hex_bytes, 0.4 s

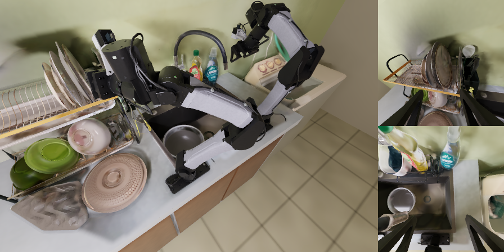R 261 372 813, -26 88 39, 84 1 55, 92. L -249 233 397, -79 14 60, 61 22 76, 70. Camera 885, 0 75 66, 100 0 0

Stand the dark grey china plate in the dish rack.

8008008008008008000008077FA7FB7F57FD7FD3CD
